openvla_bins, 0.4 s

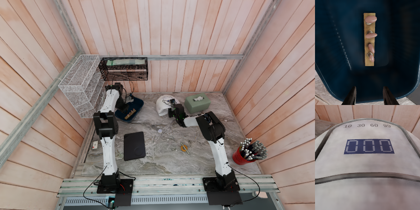R 107 28 1070, -34 -37 87, 93 -29 24, 22. L -256 47 968, 5 58 81, 78 48 -40, 38. Camera 871, 0 -64 -77

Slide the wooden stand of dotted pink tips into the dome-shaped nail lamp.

128 128 128 128 127 129 0 128 128 128 128 128 128 106
